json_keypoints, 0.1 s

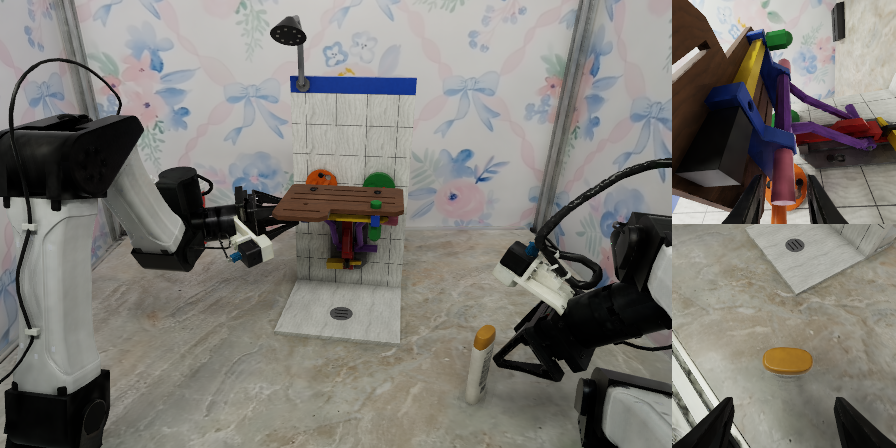R 120 -231 121, 47 53 -70, 75 -66 0, 73. L 368 81 206, 18 -98 6, 20 -2 -98, 31. Camera -317 18 484, 92 -2 -40, -2 -100 1
{"right": {"points": [63.2, -294.3, 205.8, 85.3, -199.8, 121.2, 154.9, -261.5, 121.6]}, "left": {"points": [346.3, 198.3, 199.1, 373.1, 79.9, 181.3, 363.0, 81.2, 231.5]}}

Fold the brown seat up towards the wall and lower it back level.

{"right": {"points": [63.5, -294.4, 205.9, 85.2, -199.6, 121.3, 155.5, -261.9, 121.8]}, "left": {"points": [346.3, 198.3, 199.1, 372.6, 80.0, 183.9, 363.6, 81.1, 228.9]}}
